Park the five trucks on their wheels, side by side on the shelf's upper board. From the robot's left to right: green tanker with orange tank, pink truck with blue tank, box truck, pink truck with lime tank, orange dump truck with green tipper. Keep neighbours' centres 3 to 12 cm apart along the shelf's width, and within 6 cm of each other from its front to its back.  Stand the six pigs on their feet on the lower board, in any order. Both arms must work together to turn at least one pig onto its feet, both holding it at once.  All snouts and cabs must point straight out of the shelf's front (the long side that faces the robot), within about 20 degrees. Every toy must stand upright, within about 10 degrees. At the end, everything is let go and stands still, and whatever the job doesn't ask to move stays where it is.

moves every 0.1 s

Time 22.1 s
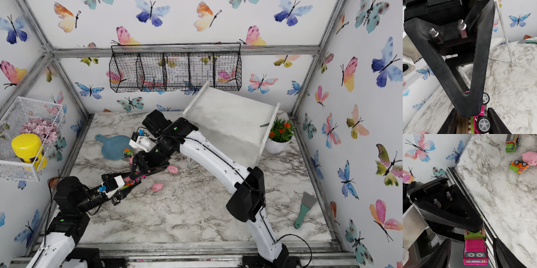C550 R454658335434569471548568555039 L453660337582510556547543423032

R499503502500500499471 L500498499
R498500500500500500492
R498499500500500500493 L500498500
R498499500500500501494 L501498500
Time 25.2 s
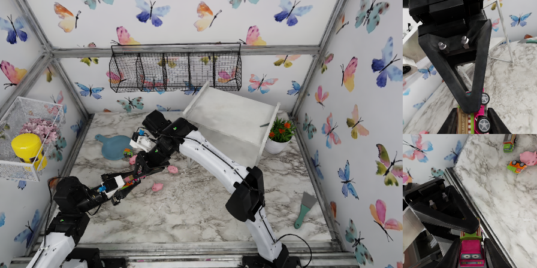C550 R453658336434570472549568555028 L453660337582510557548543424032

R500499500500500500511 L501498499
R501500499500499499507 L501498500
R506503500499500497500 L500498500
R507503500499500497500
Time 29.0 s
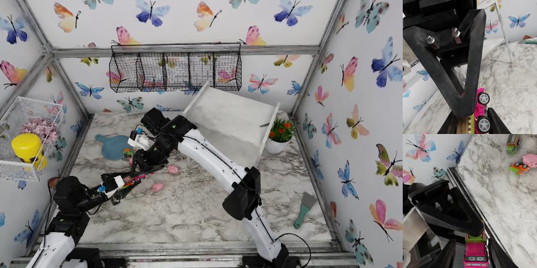C550 R453656336434569471547568556038 L453659337582509556547544424032

R501504503
R501504503
R501504503
R500504504
R500504504
R500504504
R501504503
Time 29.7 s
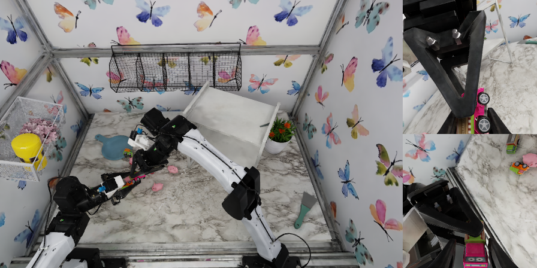C550 R453656336434569471547568555038 L453659337582509556547544424032

R501504503
R501503503
R501503503
R501503503
R501503503
R501503503
R500503503
R500503502
R500503502
R500502502
R500502502
R500502502
R500502502
R500502501
R501501501500500500482
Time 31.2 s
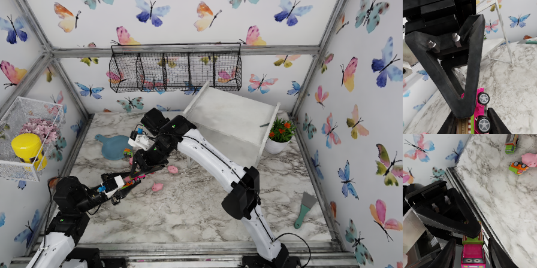C550 R453657336434570470548568555034 L453659337582509556547544424032

R501501501500500500482
R501501501500500500490
R500500500500500500495
R500500500500500500495
R500500500500500500495
R500500500500500500505
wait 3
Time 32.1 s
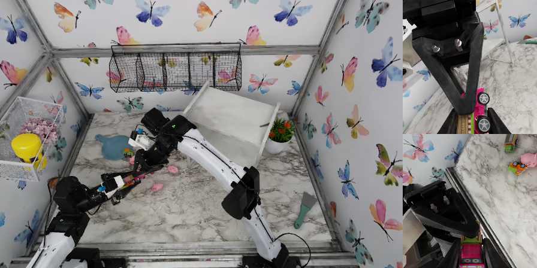C550 R453657336435570471548568555025 L453659337582509556547544424032

R500500500500500500507 L500501500500500500520
L500501500500500500520
L500501500500500500512
hold
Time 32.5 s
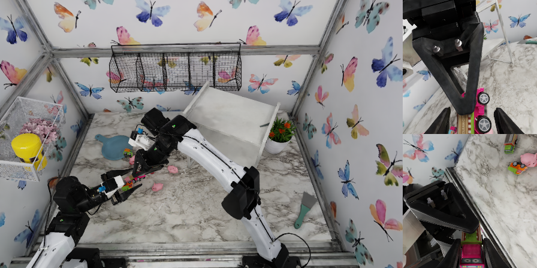C550 R453657336435570471548568555025 L453659337582509556547544424051

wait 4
R509492504501502500500 L489500494
R518484508503503499500 L477501487499500501500
R528476511507508498500 L477516491493502503500
R535468512511512497500 L488530495487506504500
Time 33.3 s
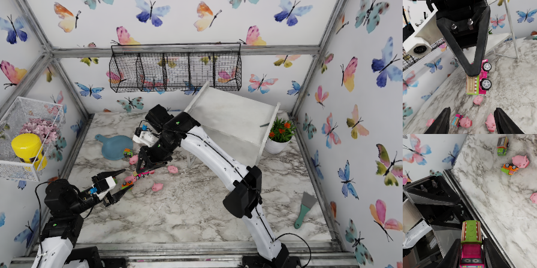C550 R457656340435572475552566555025 L445662336579512561551542425051

R528472505510510497500 L501527497488509503500
R526469502511511498500 L504528503488508504500
R524473503511513497500 L505525506490506505500
R524478504510514496500 L506524510491506506500
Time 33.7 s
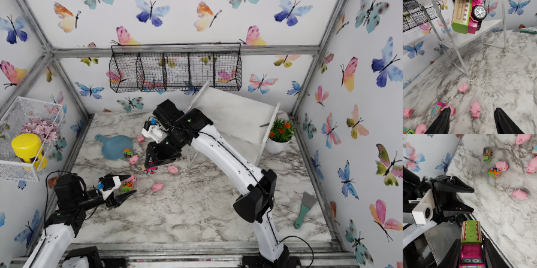C550 R463650341436576486558559556025 L445673337581523554547529417051

R523476506512516496500 L505530514489505506500
R523474507514517497500 L503532517489504507500
R523475507514516497500 L502530518490503507500
R524474508514516498500 L502529519490503508500
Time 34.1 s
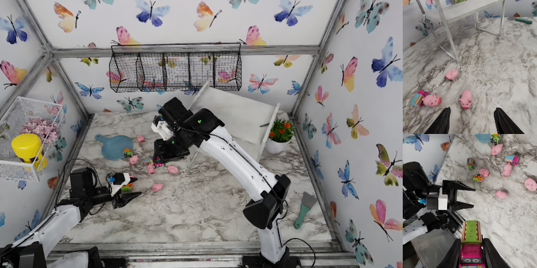C550 R471645344440580505570549553025 L447688342582538543542512410051

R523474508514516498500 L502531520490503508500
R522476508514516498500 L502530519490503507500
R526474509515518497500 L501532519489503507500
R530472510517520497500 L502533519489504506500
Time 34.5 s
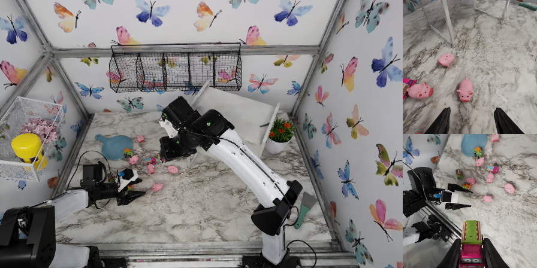C550 R478641346446581521578539548025 L447700347580549535540500408051

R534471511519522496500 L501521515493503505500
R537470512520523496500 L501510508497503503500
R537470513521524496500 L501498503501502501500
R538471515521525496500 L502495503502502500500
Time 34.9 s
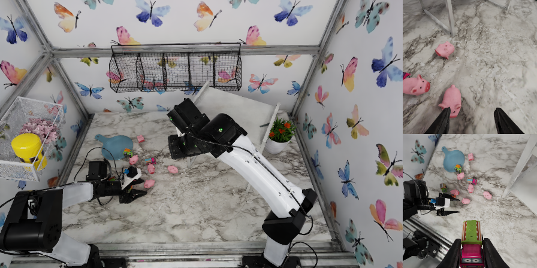C550 R487636349458580543588526539025 L447705350578554531539496408051

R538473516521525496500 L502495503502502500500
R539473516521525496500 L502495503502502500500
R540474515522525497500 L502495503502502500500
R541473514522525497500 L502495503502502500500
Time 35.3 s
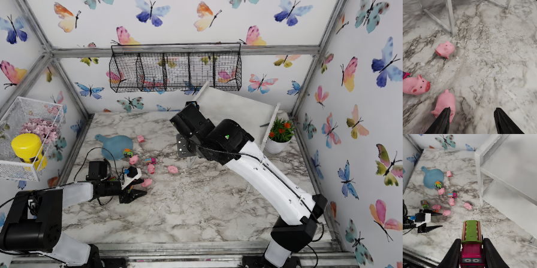C550 R497632352474574563596513524025 L447705350578554531539496408051

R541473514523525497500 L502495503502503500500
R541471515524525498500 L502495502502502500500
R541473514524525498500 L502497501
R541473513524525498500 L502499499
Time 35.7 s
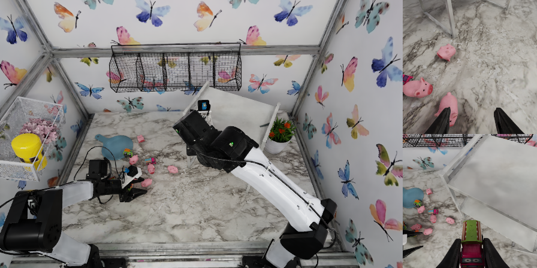C550 R506630356491564576600503509025 L447704351578554531538498408051

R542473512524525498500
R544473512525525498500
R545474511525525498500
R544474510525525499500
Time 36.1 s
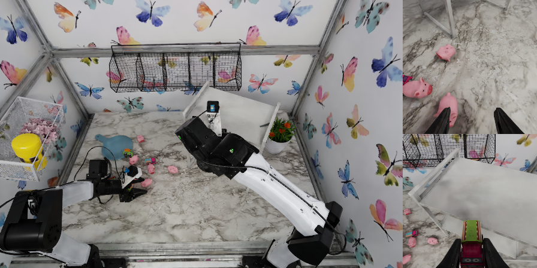C550 R517628360512548587599495489025 L448704350578554531538498407051

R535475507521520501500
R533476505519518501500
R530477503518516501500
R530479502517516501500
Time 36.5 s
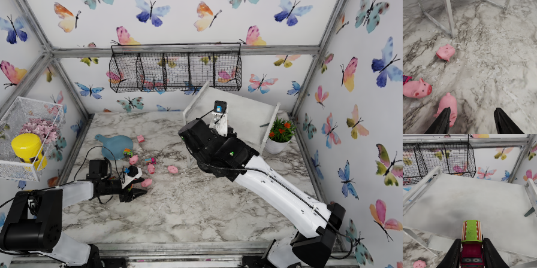C550 R523626363525536590597494475025 L448705350578554531538498407051

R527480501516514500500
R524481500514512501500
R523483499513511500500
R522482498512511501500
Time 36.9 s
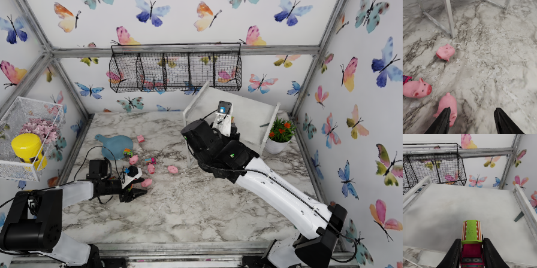C550 R527624365533529590594495467025 L448705350578554531538498407051

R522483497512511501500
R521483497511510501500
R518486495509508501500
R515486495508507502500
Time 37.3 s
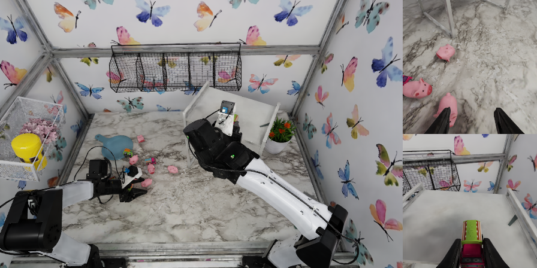C550 R530623366538524589592495462025 L448704350578554531538498407051

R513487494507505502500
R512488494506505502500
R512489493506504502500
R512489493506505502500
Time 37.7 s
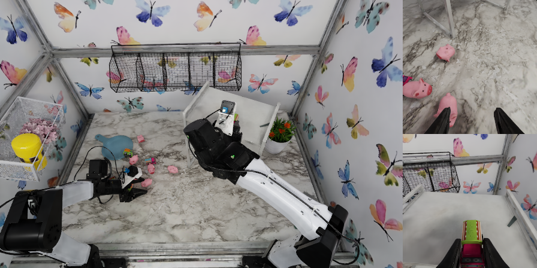C550 R530623366539523589592495461025 L448704350579554531538498407051

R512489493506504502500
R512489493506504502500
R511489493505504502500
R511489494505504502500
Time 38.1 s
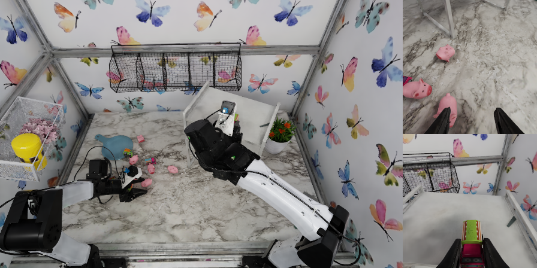C550 R530623366539522589592495461025 L448704350579554530537498407051

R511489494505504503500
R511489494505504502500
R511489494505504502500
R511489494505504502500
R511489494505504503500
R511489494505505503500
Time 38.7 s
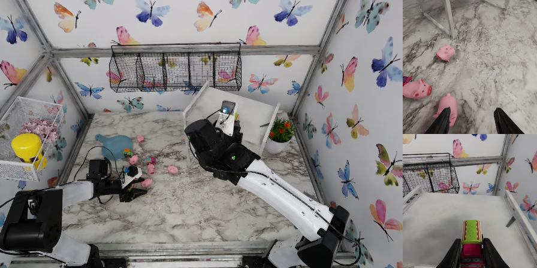C550 R531623366539522589592495461025 L448704350579554530537498407051

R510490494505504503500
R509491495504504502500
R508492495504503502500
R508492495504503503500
